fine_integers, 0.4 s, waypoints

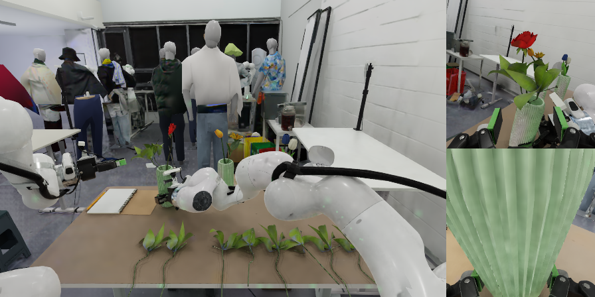R 676 242 44, 75 56 -35, 60 -80 0, 73. L 621 384 231, 50 -87 7, -84 -46 28, 69. Camera -304 -32 606, 94 1 -33, 1 -100 -1
67581,24182,4434,-22045,-7300,-15235,7283,62121,38377,23123,15663,-6330,14181,6857

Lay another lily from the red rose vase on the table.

67586,24189,4440,-22047,-7276,-15226,3255,62451,34824,24223,15680,-6318,14222,6920
